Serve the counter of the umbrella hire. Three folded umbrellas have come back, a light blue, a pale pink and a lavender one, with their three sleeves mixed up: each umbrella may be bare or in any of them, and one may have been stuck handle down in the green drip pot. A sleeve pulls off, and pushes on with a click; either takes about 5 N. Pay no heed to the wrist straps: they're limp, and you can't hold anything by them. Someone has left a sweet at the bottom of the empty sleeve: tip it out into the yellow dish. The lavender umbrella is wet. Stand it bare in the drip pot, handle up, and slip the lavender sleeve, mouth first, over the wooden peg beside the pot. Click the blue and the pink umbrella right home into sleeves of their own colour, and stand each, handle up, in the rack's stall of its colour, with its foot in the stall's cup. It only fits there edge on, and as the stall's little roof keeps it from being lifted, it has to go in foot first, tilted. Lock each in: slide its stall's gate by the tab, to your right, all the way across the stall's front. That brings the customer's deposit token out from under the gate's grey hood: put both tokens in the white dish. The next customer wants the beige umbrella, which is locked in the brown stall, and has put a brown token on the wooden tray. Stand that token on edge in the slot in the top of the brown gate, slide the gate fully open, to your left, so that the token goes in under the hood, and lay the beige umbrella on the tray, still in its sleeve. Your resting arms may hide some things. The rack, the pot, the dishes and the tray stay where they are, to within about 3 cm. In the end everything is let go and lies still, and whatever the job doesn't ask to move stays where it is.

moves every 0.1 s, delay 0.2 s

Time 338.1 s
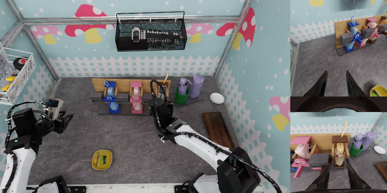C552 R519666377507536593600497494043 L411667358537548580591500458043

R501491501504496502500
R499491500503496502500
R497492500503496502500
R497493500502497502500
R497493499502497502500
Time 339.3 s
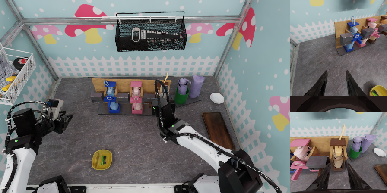C552 R521665378506532594600497495043 L411667358537548580591500458043

R498496500
R498496500
R498496500
R498496500
R498496500
R498496500
R499496500
R500496500
R500497500
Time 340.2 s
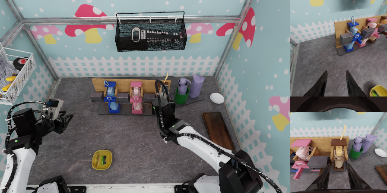C552 R521665378504532595600498496043 L411667358537548580591500458043

R500498500
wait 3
R501503514
R502508525
R501509528
R497510527
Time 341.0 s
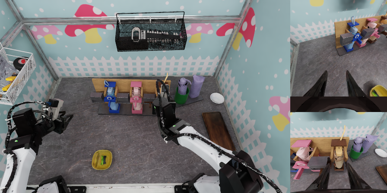C552 R522665379504532595600499496043 L411667358537548580591500458043

R495506524502497500500
R495502524503498500500
R496501520503498500500
R495501517503498500500
R496501515503499501500
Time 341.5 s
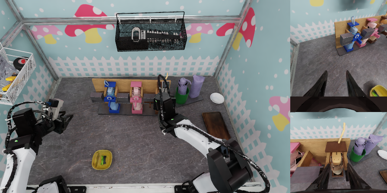C552 R523669388505533594600498495043 L411667358537548580591500458043

R496502515
R496502515
R496502514
R497502514
R497502511
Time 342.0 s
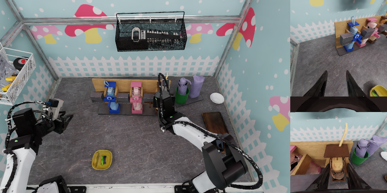C552 R523671392504532595600499496043 L411667358537548580591500458043

R497502509
R497501506
R497500506
R497501506
R497501505
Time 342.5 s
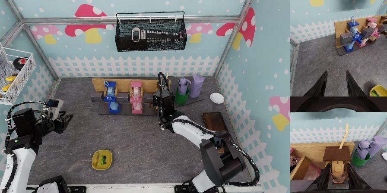C552 R523671394504532595600499496043 L411667358537548580591500458043

R498501505
R498502505
R498502505
R498502505
R498502505
R498502505
R498502504
R498500503
R497500502
R497500501
R497500501
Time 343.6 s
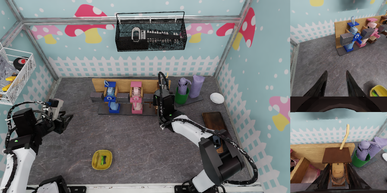C552 R523671395504531595600499496043 L411667358537548580591500458043

R497500501
R497501501
R497500501
R497500501
R497501501
R497501501
R497501501
R497501500
R497501500
R497501500500499500460
R498501501500499500460
R499504499498500499479
R499504499498500499483
R499504499498500499484
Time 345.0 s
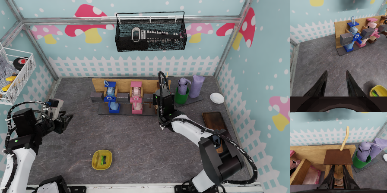C552 R522670396504530595600499497018 L411667358537548580591500458043

R500504499498500499484
R500497497500500499490
R499489495
R499487488505500499490
R501485482509501499490
R502481475514501499490
R502476473517501500490
R502468475516502500490
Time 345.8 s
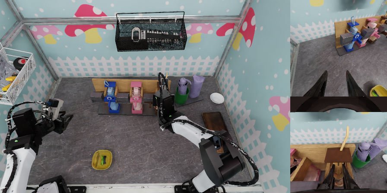C552 R522670394503528596600498497017 L411667358537548580591500458043

R502461477515502500490
R502455477514502500490
R503448476515502501490
R505456482513503502490
R506470488509503503490
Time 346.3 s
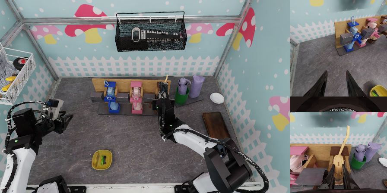C552 R521664387502515599600496498017 L411667358537548580591500458043

R506483493506503502490
R505487494505502502490
R504487494505502502490
R504487494505502503490
R504487494505502503490
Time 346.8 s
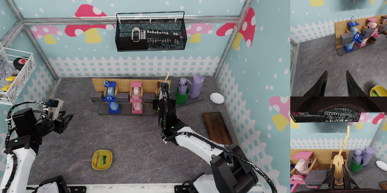C552 R521658385503510599600496497017 L411667358537548580591500458043

R504487494505502503490
R504487494505502503490
R504487494505502503490
R504487494505502503490
R503487494505502503490
R503487496505501503490
R502490498504501502490
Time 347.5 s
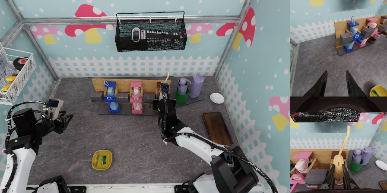C552 R521657384504509599600496497017 L411667358537548580591500458043

R502494499
R501497499
R501497499
R501497500
R501497499
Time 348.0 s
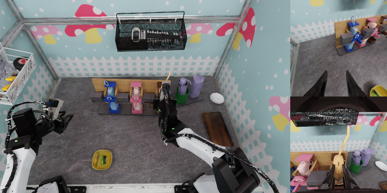C552 R522655383504506600600498496017 L411667358537548580591500458043

R501497500
R501497500
R501497499
R501497500
R501497500
R501497500
R500493485
R500489471
R500489472
R501491469
R502499468497502498490
R500507468495501497490
R504507465494502495490
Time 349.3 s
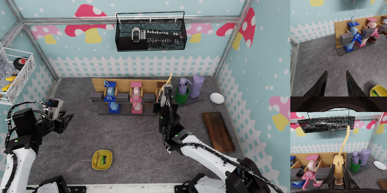C552 R521648373503501600600501497017 L411667358537548580591500458043

R509507464492505494490
R508510474492505494490
R519515494489508489490
R529519513485511484490
R535519522481513481490
